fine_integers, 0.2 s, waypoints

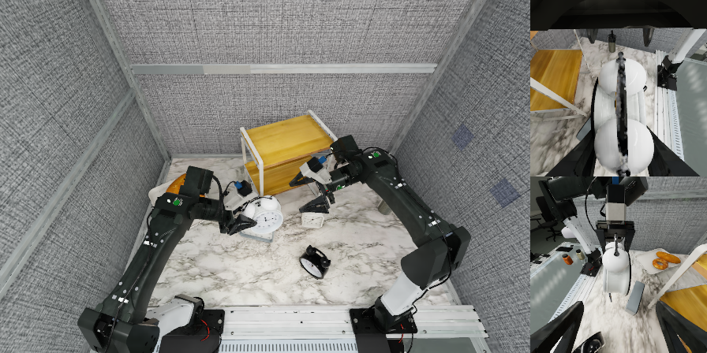R 267 -25 328, -21 91 -36, 98 21 -5, 92. L 225 114 290, 18 -81 -56, -96 -27 9, 55. Camera -120 72 880, 64 0 -77, -1 -100 0
26717,-2509,32836,-13049,-15577,-8396,9240,22538,11361,28993,18884,-13572,9196,5518

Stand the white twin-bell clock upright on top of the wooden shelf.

26236,-2366,33234,-12834,-15426,-8205,9240,22693,10645,30668,17990,-13707,9852,1446
